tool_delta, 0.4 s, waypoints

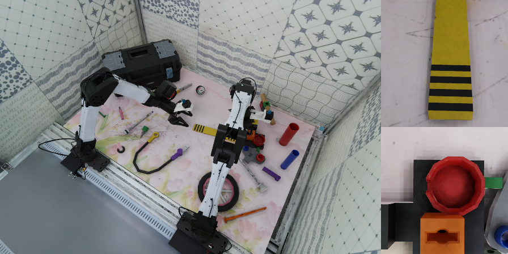R 272 867 564, 42 90 -11, -25 0 -97, 58. L -15 917 641, 78 57 -25, -30 0 -95, 63. Camera 964, 0 84 55, 100 0 0

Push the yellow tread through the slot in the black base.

R500500500500500500499 L507503499497504501501
